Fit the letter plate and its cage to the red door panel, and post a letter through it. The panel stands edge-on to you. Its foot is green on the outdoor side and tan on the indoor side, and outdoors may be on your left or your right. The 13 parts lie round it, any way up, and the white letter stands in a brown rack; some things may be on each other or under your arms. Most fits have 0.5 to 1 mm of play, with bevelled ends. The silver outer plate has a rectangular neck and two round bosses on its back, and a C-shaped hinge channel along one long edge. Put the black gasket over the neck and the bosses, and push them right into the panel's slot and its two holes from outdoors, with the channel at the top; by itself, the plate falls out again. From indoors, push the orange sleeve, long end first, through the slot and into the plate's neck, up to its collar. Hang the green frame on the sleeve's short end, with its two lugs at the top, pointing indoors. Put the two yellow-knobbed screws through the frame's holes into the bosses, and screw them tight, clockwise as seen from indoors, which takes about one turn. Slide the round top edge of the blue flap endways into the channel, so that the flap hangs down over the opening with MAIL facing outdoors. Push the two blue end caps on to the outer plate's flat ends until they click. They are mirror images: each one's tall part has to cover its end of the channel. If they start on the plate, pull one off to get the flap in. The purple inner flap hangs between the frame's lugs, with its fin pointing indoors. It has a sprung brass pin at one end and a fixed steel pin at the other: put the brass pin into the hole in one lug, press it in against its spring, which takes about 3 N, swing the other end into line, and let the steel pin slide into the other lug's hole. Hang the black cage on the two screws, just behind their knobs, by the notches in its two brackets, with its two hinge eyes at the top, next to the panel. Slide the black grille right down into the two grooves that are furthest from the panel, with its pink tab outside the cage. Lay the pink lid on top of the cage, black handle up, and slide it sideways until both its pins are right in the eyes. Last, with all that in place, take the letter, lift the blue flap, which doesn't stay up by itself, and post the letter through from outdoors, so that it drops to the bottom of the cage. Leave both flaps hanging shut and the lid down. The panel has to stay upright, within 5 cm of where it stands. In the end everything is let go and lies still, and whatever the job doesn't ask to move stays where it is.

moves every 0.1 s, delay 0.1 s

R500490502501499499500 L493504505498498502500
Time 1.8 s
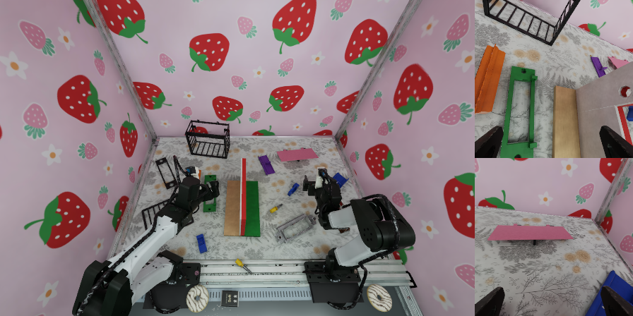C551 R591688375511523597598483493092 L465678355525556579591459501093

R501481505502498497500 L485507509496497504500
R501465507504497495500 L474511516493495506500
R501451511507496494500 L468509521492494507500
R502448512507496493500 L468504524493494508500
R502451510505496493500 L469503524493495508500
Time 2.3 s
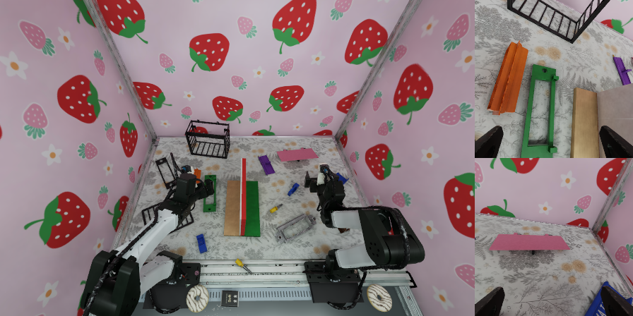C551 R591679377510518598598480494092 L457684359515564575593465512093

R501456508503495492500 L468504524492496507500
R501455507502495492500 L466506524491496507500
R500466506502496493500 L475503518493498505500
R500464505502496493500 L476503517492498505500
R501463504502496493500 L473504518491497505500
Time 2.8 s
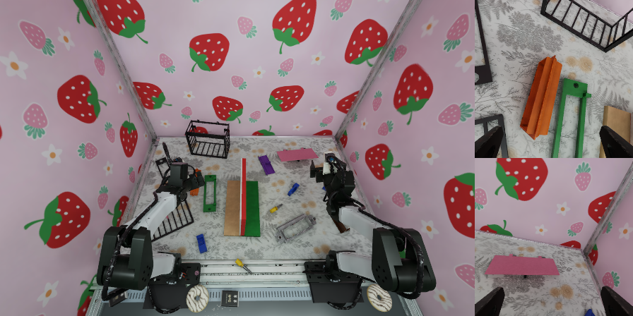C551 R592662380507512599596472496092 L443688367503574567594474524093

R502452504504496492500 L466505524490496505500
R501456503505496494500 L473504517492497504500
R500457503505496493500 L474505515491497503500
R500458503504496492500 L473506516490497503500
R501450503506496491500 L466508522488496503500
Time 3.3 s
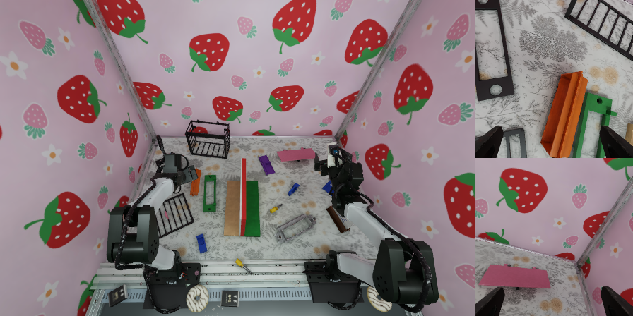C551 R593650381505508600594465498092 L433690375496581559593481532093

R501455501506497493500 L473507515491497503500
R501453501507497493500 L473509512490497502500
R501454502506497492500 L472509512488497502500
R502446503507497491500 L464510519487496502500
R501455501506497493500 L472509513489497501500
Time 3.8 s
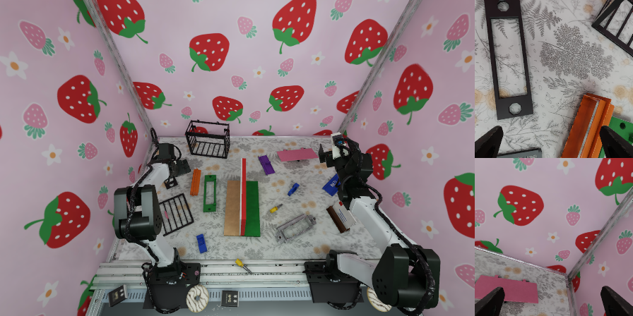C551 R594635383503502600590457498092 L422693383491587549591487540093

R500457502506497492500 L473512508488497501500
R500459503505497492500 L471513508486496501500
R501452504506497491500 L465514514485495501500
R501461503505498493500 L471513507488496501500
R500472502503498494500 L476515500487496501500
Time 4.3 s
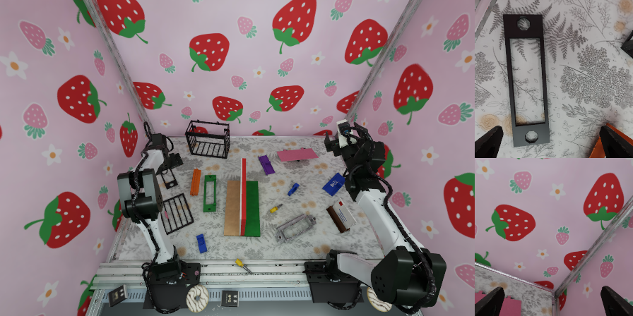C551 R594619385500494600586449497092 L410697392489592538588492547093

R500482503502498495500 L481515496488497501500
R501482503502498495500 L480514501489497501500
R501480502503499496500 L480515499490497501500
R500480501503499497500 L483512496490498501500
R500482500503499498500 L488511495492499501500
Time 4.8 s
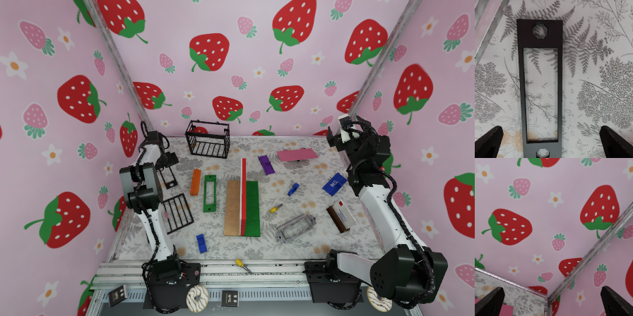C551 R595614386499493600584445497092 L403702395488595529586496550093

R500486500503499498500 L492510495494499501500
R500489499 L494511495495499501500
R500489499 L493512496496499501500
R501489499 L492513497496499501500
R501489499 L492513498497499501500
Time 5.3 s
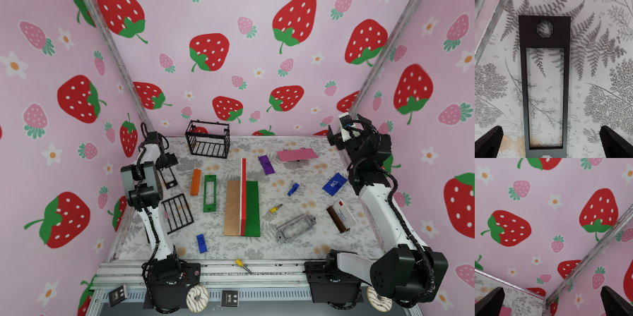C551 R594613386498493600583444497092 L402705395488596526586497551093

R501489499 L492510498497499502500
R501489499 L492506499
R501489499 L493504498
R500489499 L493504498
R500490499 L494504499
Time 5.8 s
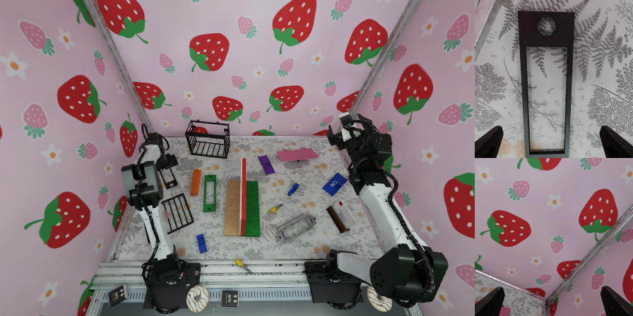C551 R595613386498492600583444497092 L402707395488596525586498551093

R499494499 L494504499
R500496499 L494504499
R500497499 L494504499
R500496499 L494503499
R500496499 L494503498
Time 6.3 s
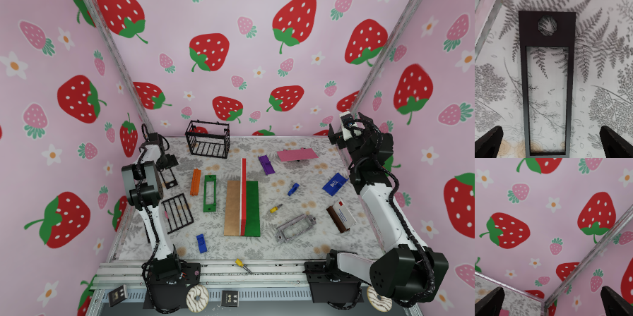C551 R594611386498491600583444497092 L402707395487596524586499551093

R500497499 L495501498
R500496499 L496499498
R500497499 L497500498
R500497499 L498500499
R500497499 L498500499
R500497499 L498500499
R500497499 L498500499
R500497499 L498500499
R500497499 L498500498
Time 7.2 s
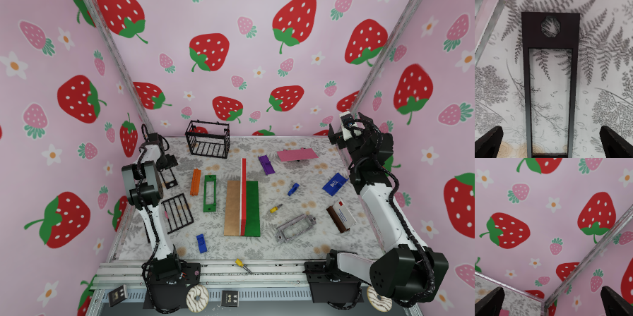C551 R594611386498491600583444497092 L401708395486596524586500552093

R500497499 L498500497
R500497499 L499501497
R500497499 L500501497
R500497499 L500501497
R500497499 L500500497
R500497499 L500501497
R500497499 L500506498
R500497499 L499511499
R500497500 L499515500
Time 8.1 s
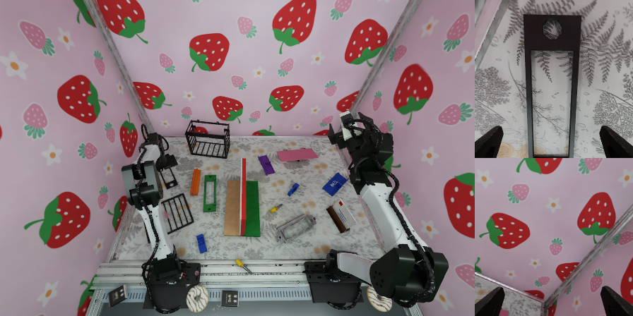C551 R594611386498491600583444497092 L400708395486596524586500552093

L499515501499500499500
L499513502
L499509501
L499507502
L499507503
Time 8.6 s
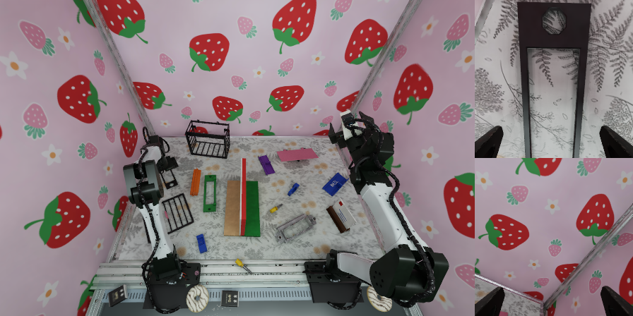C551 R594610386498490599582444496092 L400713395486597522586501552093

L499510503
L499511502
L500508501
L500504500
hold
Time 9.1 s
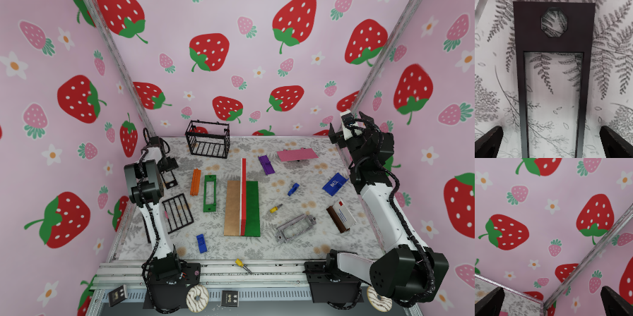C551 R594610386498490599582444496092 L399715396486597522586501552093

L501502499
L501502499
L501502499
L501502499
L501502499
L501502499
L501502499
L501502499
L501502499
L501502498
L502502498
L502502497
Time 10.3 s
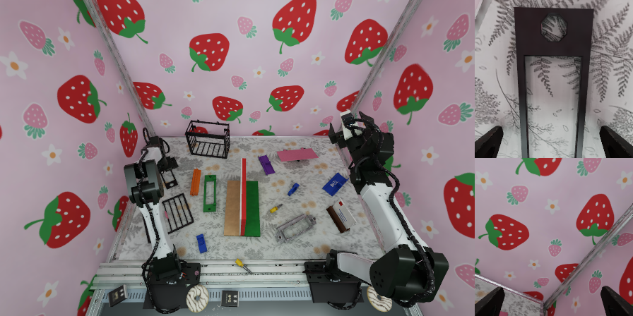C551 R594610386498490599582444496092 L399715397486596523585500552093

L502502497
L502502497
L502502497
L502502497
L502502497
L502501498
L502501498
L502501498
L502501498
L502501498
L502501498498500499460
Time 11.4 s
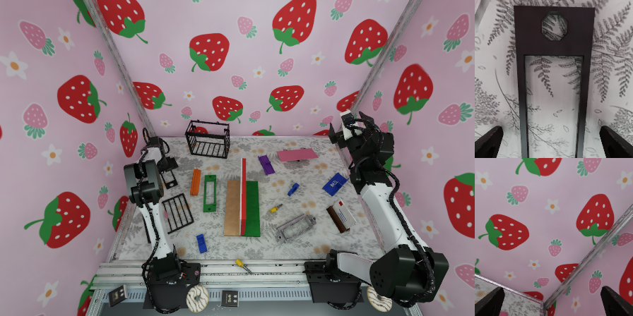C551 R594610386498490599582444496092 L399715397486596523585500552093

L502501498498500499460
L502501498498501500460
L501501498498500500460
L501501498498500500460
L501501498498500500460
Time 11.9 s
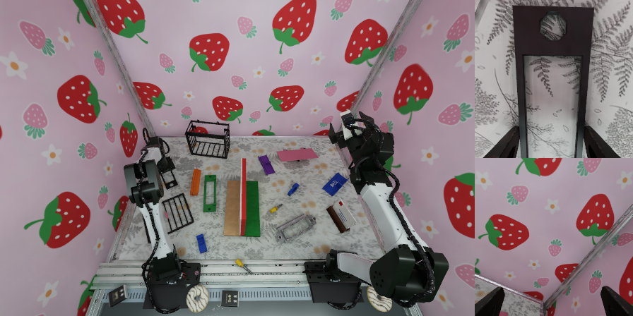C551 R594610386498490599582444496092 L399715397487596523586500552060

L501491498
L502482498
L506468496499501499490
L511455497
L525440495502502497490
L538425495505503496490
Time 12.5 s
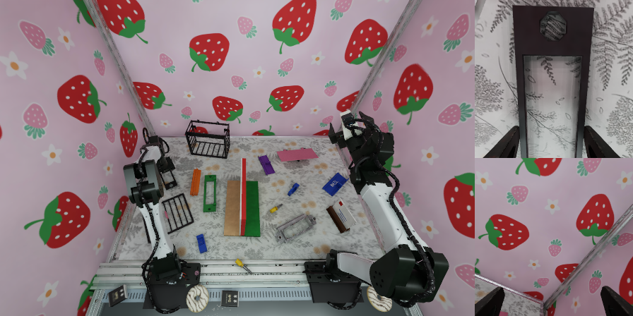C551 R594610386498490599582444496092 L400713394488598518586501552060

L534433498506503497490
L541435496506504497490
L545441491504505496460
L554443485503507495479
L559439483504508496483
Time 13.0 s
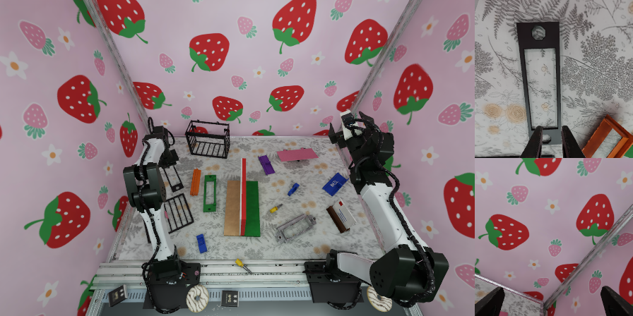C551 R594610386498490599582444496092 L414695391493598521589497545011

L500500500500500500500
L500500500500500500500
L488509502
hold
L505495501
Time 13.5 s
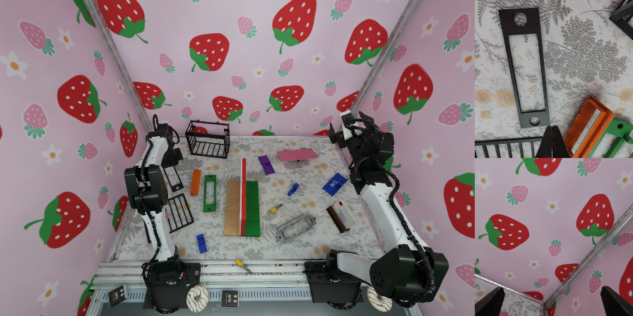C551 R594610386498490599582444496092 L420691390496598520590495542000

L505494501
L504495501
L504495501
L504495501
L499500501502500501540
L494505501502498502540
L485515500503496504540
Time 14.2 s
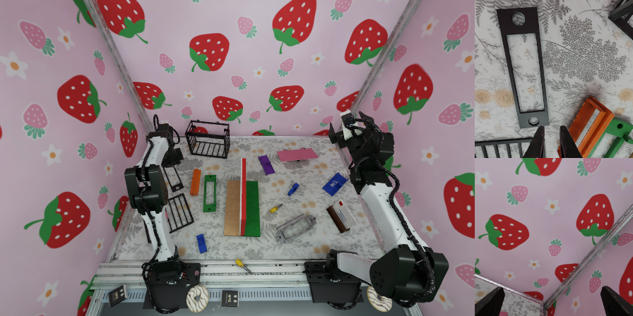C551 R594610386498490599582444496092 L420692390496598520591495542027

L479517501504494505540
L477514503505494505540
L477509508507494505526
L481506510507495504510
L485507509506496504500
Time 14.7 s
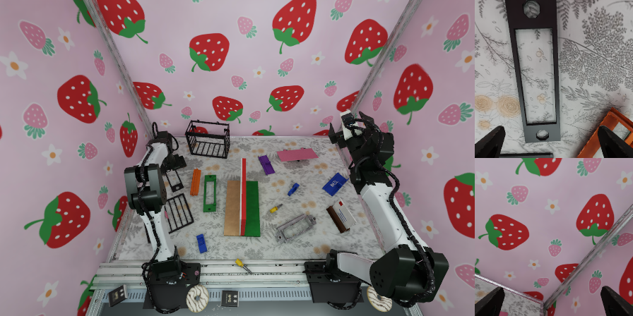C551 R594610386498490599582444496092 L416701388492598520589498546090

L487507508505496503500
L489506507504497503500
L490507506502497502500
L492508506502497502500
L492511505
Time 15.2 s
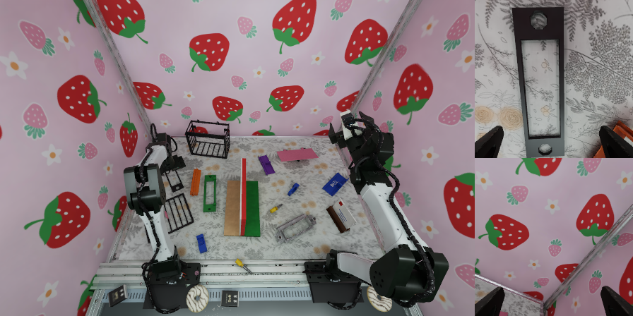C551 R594610386498490599582444496092 L413703390490597523588498547092

L493512504
L493511503
L493508502
L494505502
L494504501
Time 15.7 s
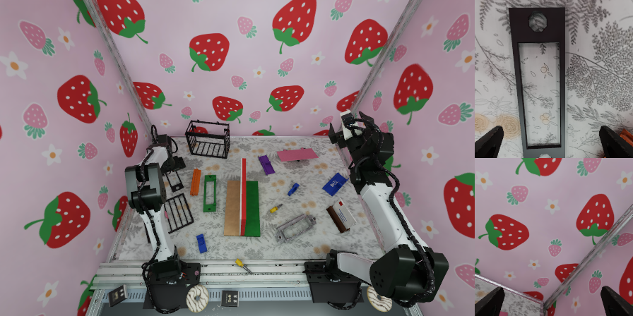C551 R594610386498490599582444496092 L413706391490597524588498547092

L494503501
L494503501
L494504500
L494504500
L495504500
L495504500
L495504500
L495503500
L495503500
L495503500
L495503500
L496503500
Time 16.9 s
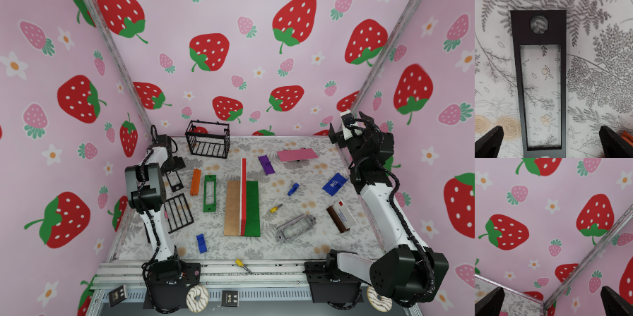C551 R595610386498490599582444496092 L412706391489596524588498548092

L497502500
hold
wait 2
L498502500
L496504499499499500500
L495506498
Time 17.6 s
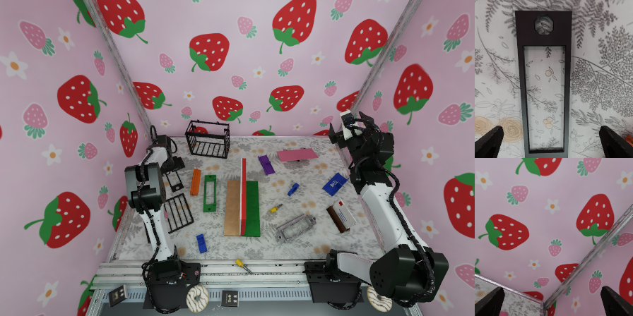C551 R595610386498490599582444496092 L411707391488596524587499549092

L496505498
L498503499
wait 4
L499505500
L498510501499500499500
L498513502
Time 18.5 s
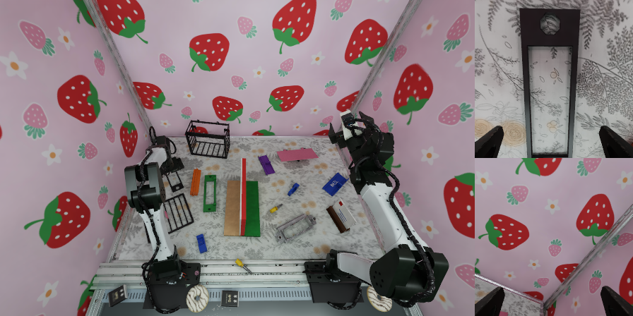C551 R595610386498490599582444496092 L410709391488597523587499550092

L497513503
L498509504
L499504504
L499503504
L499505504
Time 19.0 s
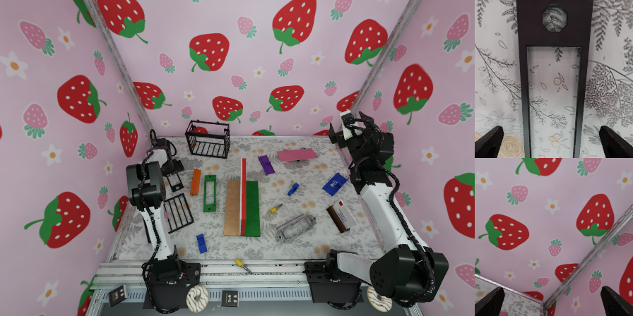C551 R595610386498490599582444496092 L409713391488597522586499551092

L499508503
L499508502
L500504502
hold
hold
